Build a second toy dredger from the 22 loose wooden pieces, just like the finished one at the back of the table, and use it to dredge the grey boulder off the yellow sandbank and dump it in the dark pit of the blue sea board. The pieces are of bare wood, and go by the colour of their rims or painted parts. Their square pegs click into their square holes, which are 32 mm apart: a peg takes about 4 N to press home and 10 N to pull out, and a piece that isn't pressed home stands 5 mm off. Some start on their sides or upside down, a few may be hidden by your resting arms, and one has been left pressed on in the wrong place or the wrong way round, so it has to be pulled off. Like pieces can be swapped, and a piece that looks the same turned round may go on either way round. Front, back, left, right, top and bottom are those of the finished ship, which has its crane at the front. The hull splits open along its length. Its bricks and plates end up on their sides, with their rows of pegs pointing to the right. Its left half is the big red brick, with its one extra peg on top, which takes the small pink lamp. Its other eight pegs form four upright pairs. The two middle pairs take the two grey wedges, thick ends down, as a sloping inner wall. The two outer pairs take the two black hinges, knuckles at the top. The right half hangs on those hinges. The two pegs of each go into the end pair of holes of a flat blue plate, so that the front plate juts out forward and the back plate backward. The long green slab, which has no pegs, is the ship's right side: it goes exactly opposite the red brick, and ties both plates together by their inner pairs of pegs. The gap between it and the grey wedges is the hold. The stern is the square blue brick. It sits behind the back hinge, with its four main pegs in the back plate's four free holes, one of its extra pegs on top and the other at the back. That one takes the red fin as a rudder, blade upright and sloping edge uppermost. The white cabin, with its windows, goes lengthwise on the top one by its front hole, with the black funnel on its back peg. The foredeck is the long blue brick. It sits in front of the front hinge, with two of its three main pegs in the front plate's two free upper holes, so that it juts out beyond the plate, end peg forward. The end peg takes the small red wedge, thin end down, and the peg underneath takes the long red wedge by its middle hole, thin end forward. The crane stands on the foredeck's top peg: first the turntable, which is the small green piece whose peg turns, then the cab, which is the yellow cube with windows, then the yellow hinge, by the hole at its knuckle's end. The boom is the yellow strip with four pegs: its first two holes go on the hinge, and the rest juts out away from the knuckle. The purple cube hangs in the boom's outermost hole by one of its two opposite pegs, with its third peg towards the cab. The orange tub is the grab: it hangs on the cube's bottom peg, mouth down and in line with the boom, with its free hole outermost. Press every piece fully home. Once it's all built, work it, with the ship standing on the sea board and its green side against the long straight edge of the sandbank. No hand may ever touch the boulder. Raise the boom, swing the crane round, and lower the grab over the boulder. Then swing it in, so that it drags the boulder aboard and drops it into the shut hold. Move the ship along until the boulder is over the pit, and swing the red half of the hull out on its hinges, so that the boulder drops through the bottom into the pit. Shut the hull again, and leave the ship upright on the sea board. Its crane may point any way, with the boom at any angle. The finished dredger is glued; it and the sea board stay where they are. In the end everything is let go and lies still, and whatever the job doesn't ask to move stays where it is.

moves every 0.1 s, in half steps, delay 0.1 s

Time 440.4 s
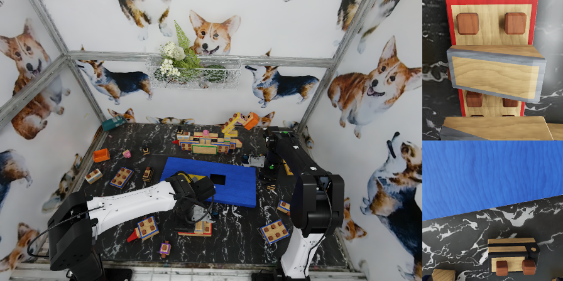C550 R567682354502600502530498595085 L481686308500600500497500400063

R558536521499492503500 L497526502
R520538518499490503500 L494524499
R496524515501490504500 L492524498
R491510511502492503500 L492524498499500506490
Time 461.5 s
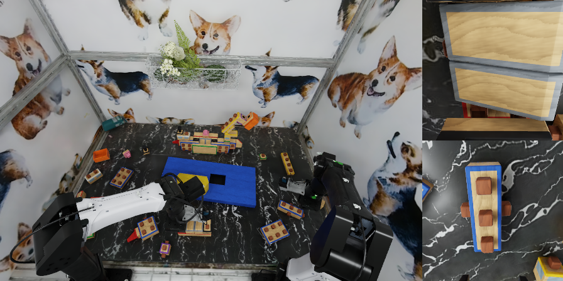C550 R595681323502600500546499589034 L473688309500600501497501400063

R493502490501494504500 L496508493
R493500490499496503500 L498504497
R493500490
R493500490
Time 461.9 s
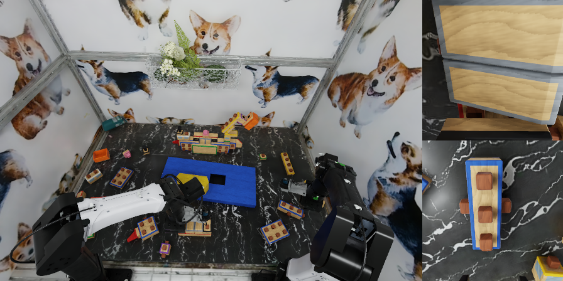C550 R596681323502600501544498590034 L473689308500600500498500400063

R494500492
R496500493
R497502492
R498502494
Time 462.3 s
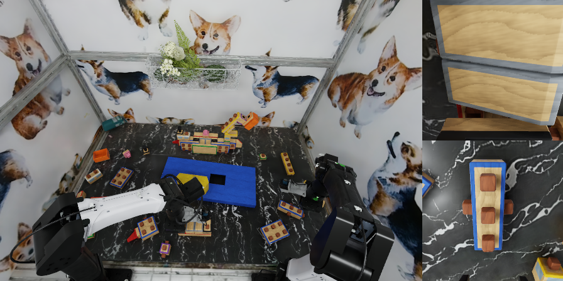C550 R595681322502600501543498590034 L473690308500600500499500400063

R498500494
hold
hold
hold
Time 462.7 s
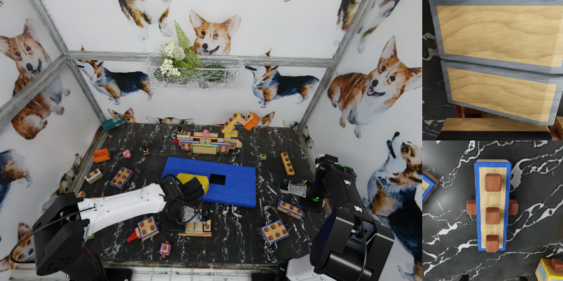C550 R595681322501600501543499590034 L473690308500600500499500400063

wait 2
R503520501 L504504499
R503536501 L509508499
R504536502 L509508499
R507534510 L509508499
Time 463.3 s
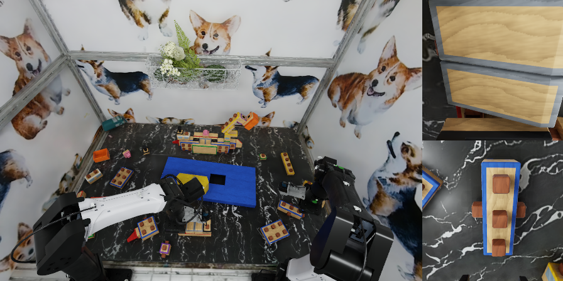C550 R594684320500600499543501590034 L473690308500600500499500400063

R509534513 L506504498
R508538512 L506504498
R507536510 L504504499
R506530513 L504504499
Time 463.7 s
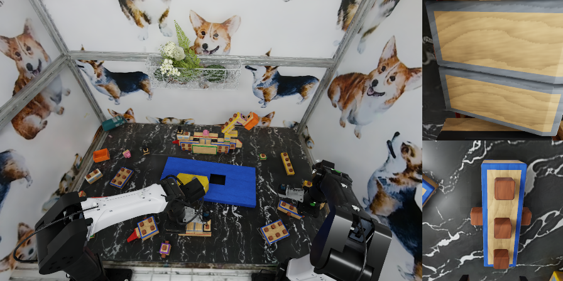C550 R594688320501600500543500590034 L473691308500600500499500400063

R505528511 L503504498
R505530511 L503504498
R506532508 L503502498
R504532507 L503502498
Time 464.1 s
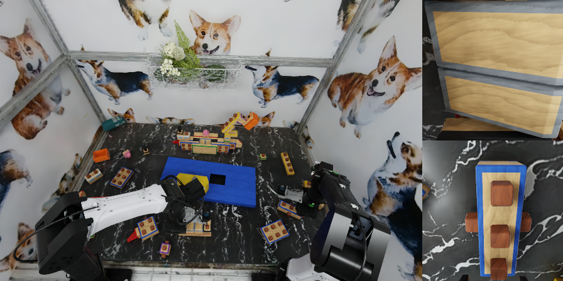C550 R595690320501600501543499590034 L473691308500600500499500400063

R503524508 L503502498
R503518508
R503514508
R503514505
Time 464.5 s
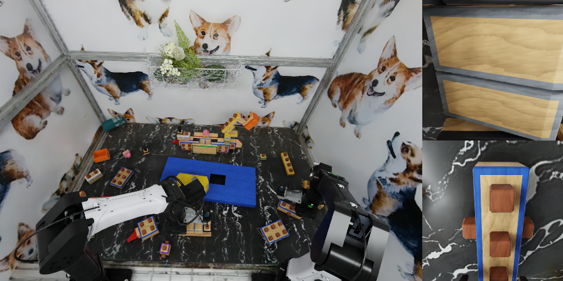C550 R595692321501600501543498590034 L474691308500600500498500400063

R503514505
R502512503
R501508502
hold
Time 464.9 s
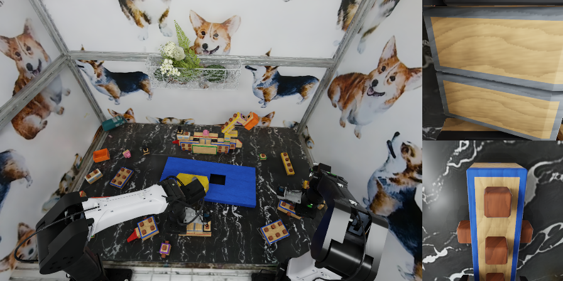C550 R595694321501600501543499590034 L474691308500600500499500400063

hold
hold
hold
R500500500498500501466 L499508498499500503490
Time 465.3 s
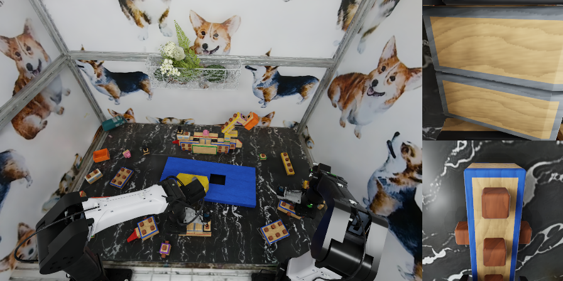C550 R595694321501600501543499590034 L474691308500600500499500400063

R500500500498500501466 L496516498496500505490
R500500500498500501487 L496518498494500506490
R500498500500500500488 L493518497494500506490
R500500500500500500488 L493518497
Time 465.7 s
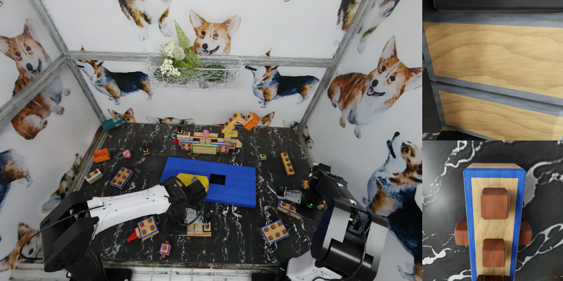C550 R595694321501600501543499590013 L474693308499600499498499400063

R500498500500500500488 L491526494498498501490
L483532490494498506490
L479536487494498509490
L477534487492500510490
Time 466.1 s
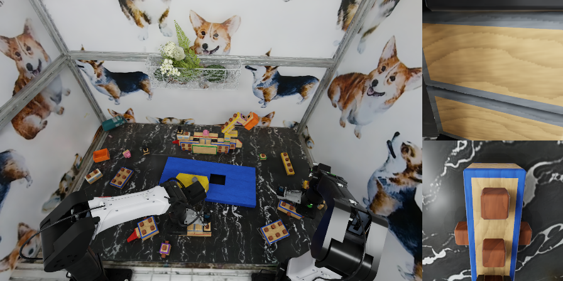C550 R595694321501600501543499590013 L474694308499600499499499400063

L472538483490500514490
L468542481488500515490
L465546477488500518490
L462550475486500519490
L460552476486500519490
L462552475486500519490
L463550477486500519490
L464548479488500518490
L463550477486500519490
L463550477486500519490
L464548479488500518490
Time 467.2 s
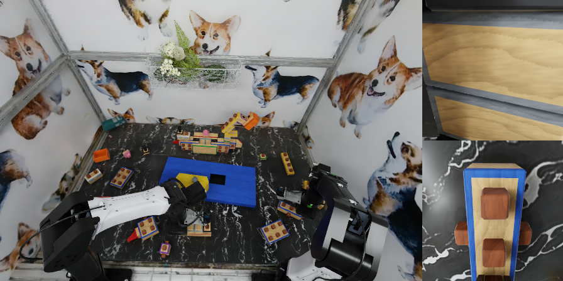C550 R595694321500600500543500590013 L474694308499600500499500400063

R502500503 L463550477486500519490
R502500503 L463550477486500519490
R502500503 L464548479486500519490
R502500503 L463550477486500519490
R502500503 L463550477486500519490
R502500503 L462552475486500519490
L462550475486500519490
L463550477486500519490
L463550477486500519490
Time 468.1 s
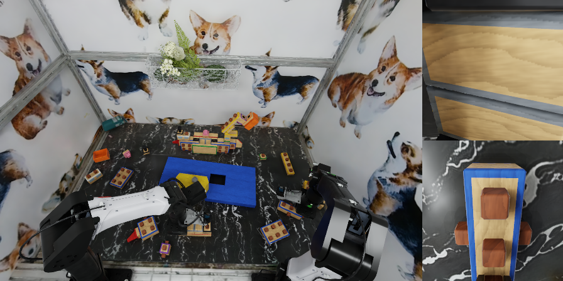C550 R595694321501600500543499590013 L474694308499600500499500400063

L463550477486500519490
L482524491494500509490
L502496503502500499490
L498498501500500500522
L498500501500500500522
L498500501500500500520
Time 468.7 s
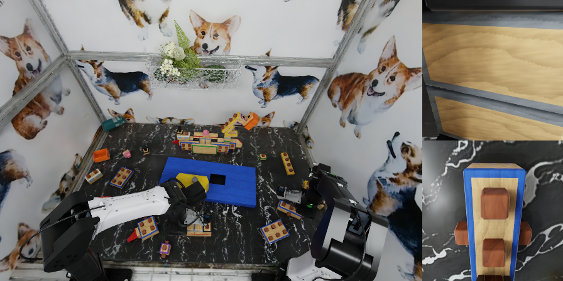C550 R595694321501600501543499590013 L474694308499600500499500400074

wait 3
L498468501
L498438501
L492400510502500499500
L487370521505500497500
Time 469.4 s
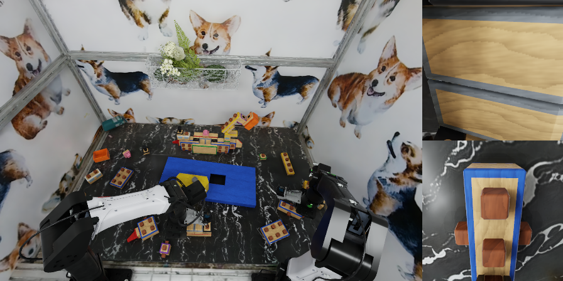C550 R595694321501600501543499590013 L474692308498600499499499400084

L448380547511502498500
L409400573513502501500
L370448590514502510500
L360478597513506515500
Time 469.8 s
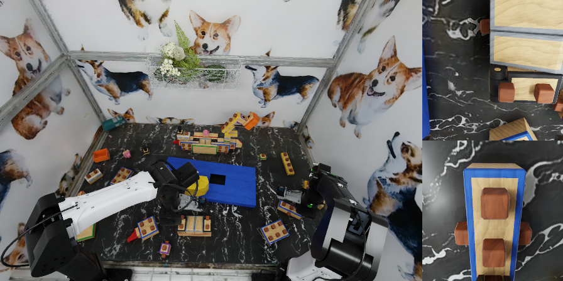C550 R595694321501600501543499590013 L468677316502600503502503400084

L357500589512512518466
L352512578511514519466
L349516566511516519483
L348514561511516519500
